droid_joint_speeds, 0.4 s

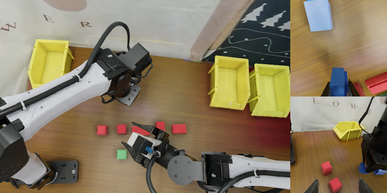R joints 86 69 21 30 28 1, 102 29 160, 52 81 -27, 85 -51 14, 54. L joints -48 106 78 -60 0 -15, 238 56 78, 4 -3 -100, -53 -85 0, 22. Camera 49 -2 728, 27 -2 -96, -2 -100 1

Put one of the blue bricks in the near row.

[0.00, 0.00, 0.00, 0.00, 0.00, 0.00, 0.42, 0.20, -0.58, -0.51, 0.15, 0.69, 0.16, 1.00]
